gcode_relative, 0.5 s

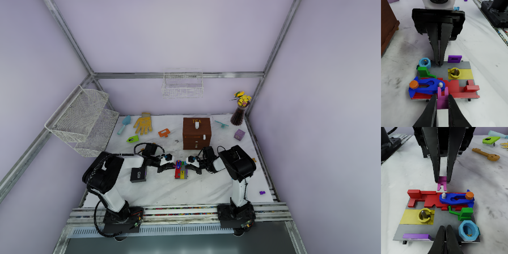R 259 -38 24, 2 91 -41, 100 -2 1, 2. L 256 51 50, -4 -85 -52, -100 3 3, 14. Camera -109 -49 904, 63 -2 -78, -3 -100 0

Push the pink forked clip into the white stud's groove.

T1 G91 G1 X-1.8 Y-4.4 Z-1.6 A-0.3 B-0.6 C-0.3 S1.5
T2 G91 G1 X0.0 Y0.4 Z-0.4 A0.0 B0.0 C0.0 S6.9
